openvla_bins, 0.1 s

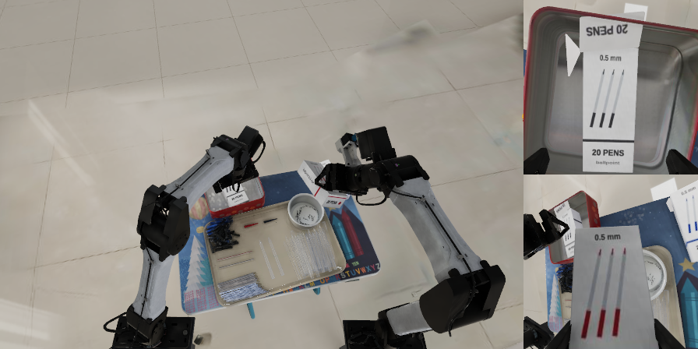R 175 22 854, -48 13 87, 87 16 46, 63. L -93 19 1023, -14 29 95, 90 -36 25, 94. Camera 966, 0 -56 -83

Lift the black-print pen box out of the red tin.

128 128 128 128 128 128 64 128 136 138 127 128 128 255
